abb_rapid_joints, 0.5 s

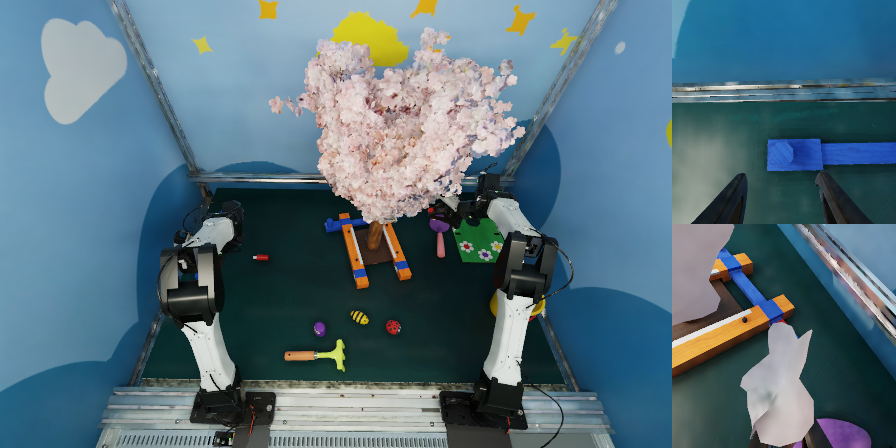R joints -6 136 116 -43 -49 -66, 558 -271 112, 43 69 -59, 89 -43 15, 17. L joints 7 114 82 -52 -44 -81, 372 467 84, 0 71 -71, 100 1 1, 46. Camera -126 62 870, 64 0 -77, 1 -100 1
T_ROB_R: MoveAbsJ [-5.6,135.7,116.4,-43.1,-48.8,-65.5], vmax, fine, tool0;
T_ROB_R: g_MoveTo 17.1;
T_ROB_L: MoveAbsJ [7.2,114.2,82.2,-52.0,-44.3,-81.3], vmax, fine, tool0;
T_ROB_L: g_MoveTo 46.5;

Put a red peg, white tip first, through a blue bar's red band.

T_ROB_R: MoveAbsJ [1.2,140.4,107.5,-2.1,-57.7,-33.0], vmax, fine, tool0;
T_ROB_R: g_MoveTo 0.0;
T_ROB_L: g_MoveTo 47.2;
